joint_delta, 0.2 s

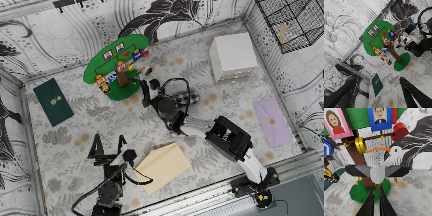R joints 37 131 75 51 20 12, 518 21 126, 95 30 -8, 28 -94 -18, 12. L joints -30 48 23 24 -19 44, 307 194 264, 98 -18 -1, -13 -69 -72, 91. Camera 116 69 1112, 27 -9 -96, -31 -95 0

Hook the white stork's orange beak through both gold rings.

R501510519496506506488 L500500500500500500501
